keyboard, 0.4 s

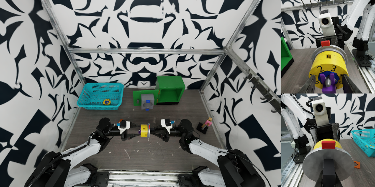R 72 648 271, -100 1 2, 2 8 100, 14. L -7 635 271, 100 1 3, 3 11 -99, 46. Camera 873, 1 76 65, 100 -1 0

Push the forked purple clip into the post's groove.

R> d2 s1 x14 L> a46 r1 w3
